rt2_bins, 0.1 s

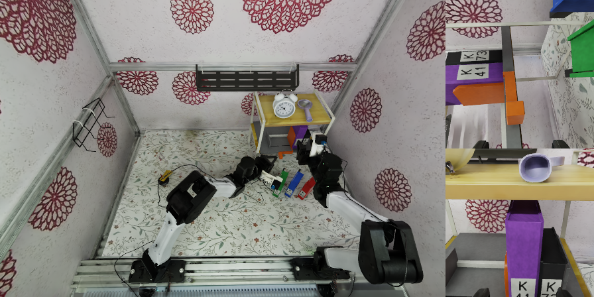R 417 -291 261, 100 6 -4, 6 -100 1, 52. L 400 -170 157, 54 -83 -12, -6 10 -99, 45. Camera -122 64 880, 64 -1 -77, -2 -100 0

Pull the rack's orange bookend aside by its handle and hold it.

0 128 128 128 128 128 128 112 128 128 128 127 127 128 133
